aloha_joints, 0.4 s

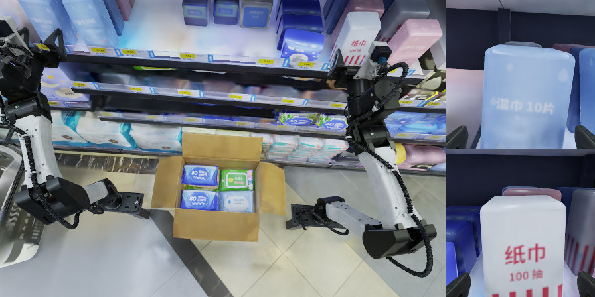R joints 12 62 66 4 13 -3, 371 -361 471, 99 -2 13, -2 -100 2, 94. L joints 29 67 70 7 29 -7, 371 510 478, 99 -2 14, -2 -100 5, 94. Camera -149 -21 966, 39 1 -92, 7 -100 2
[0.502, 1.175, 1.214, 0.116, 0.510, -0.127, 1.00, 0.214, 1.079, 1.146, 0.063, 0.231, -0.053, 1.00]

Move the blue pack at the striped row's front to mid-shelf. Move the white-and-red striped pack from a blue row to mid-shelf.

[0.487, 1.183, 1.241, 0.138, 0.473, -0.104, 1.00, 0.201, 1.082, 1.180, 0.076, 0.194, -0.038, 1.00]
